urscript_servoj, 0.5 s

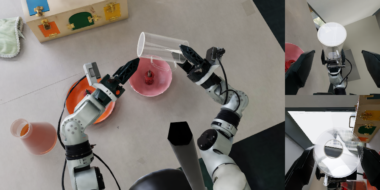R joints -47 -12 -66 30 59 82 22, 392 -181 160, 81 50 31, 24 20 -95, 65. L joints -53 10 4 17 -96 54 12, 383 -43 196, 53 -85 2, -32 -17 93, 82. Camera 82 30 925, 28 -10 -96, -32 -95 0
servoj([-0.8206, -0.2069, -1.1461, 0.5160, 1.0358, 1.4283, 0.3903]) # right
rq_move(54) # right
servoj([-0.9210, 0.1754, 0.0662, 0.2942, -1.6730, 0.9506, 0.2153]) # left
rq_move(2) # left

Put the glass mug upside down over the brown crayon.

servoj([-0.8255, -0.2199, -1.1288, 0.5213, 1.0769, 1.4149, 0.3931]) # right
rq_move(181) # right
servoj([-0.9384, 0.1756, 0.0764, 0.3049, -1.6557, 0.9775, 0.2190]) # left
rq_move(1) # left
